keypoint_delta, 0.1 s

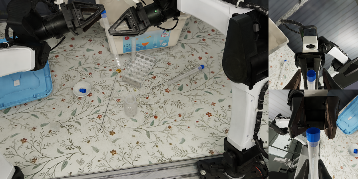R -55 445 482, -90 12 -41, -14 81 57, 13. L -93 411 520, 94 -13 31, 9 -80 -59, 36. Camera 711, 0 84 55, 100 0 0

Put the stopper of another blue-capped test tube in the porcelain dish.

R500500500498511507502489493 L501501503501496497500503502
